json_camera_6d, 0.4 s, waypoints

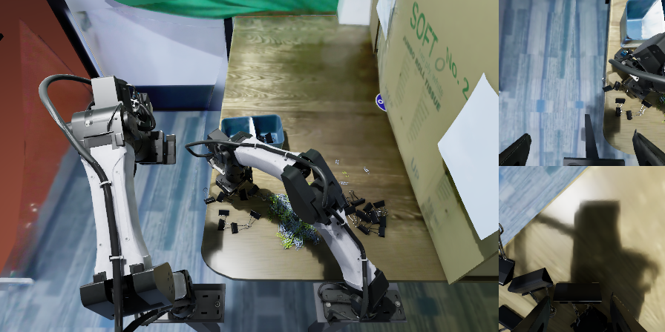R -52 71 978, -8 48 87, 67 -62 41, 53. L -226 -28 689, -1 11 99, 100 -3 1, 92. Camera 866, -2 -57 -82
{"right": {"position": [-0.052, 0.071, 0.978], "rotation": [-0.738, -0.617, 0.272, 0.669, -0.620, 0.409], "gripper": 0.053}, "left": {"position": [-0.226, -0.028, 0.689], "rotation": [-0.029, -0.993, 0.110, 1.000, -0.028, 0.013], "gripper": 0.092}}

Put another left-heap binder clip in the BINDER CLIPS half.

{"right": {"position": [-0.052, 0.076, 0.985], "rotation": [-0.745, -0.605, 0.280, 0.663, -0.625, 0.412], "gripper": 0.054}, "left": {"position": [-0.226, -0.028, 0.689], "rotation": [-0.029, -0.994, 0.109, 1.000, -0.028, 0.013], "gripper": 0.092}}
